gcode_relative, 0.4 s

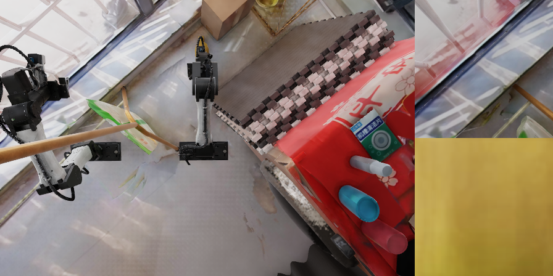R 392 -227 -811, 37 2 -93, 5 -100 0, 94. L 271 275 -268, 47 -1 -88, 0 -100 1, 93. Camera 158 -199 852, -7 -3 -100, 0 -100 3

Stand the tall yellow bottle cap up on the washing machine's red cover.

T1 G91 G1 X0.8 Y0.2 Z0.5 A0.1 B0.1 C0.0 S94.0
T2 G91 G1 X0.0 Y0.0 Z0.0 A0.0 B0.0 C0.0 S94.0
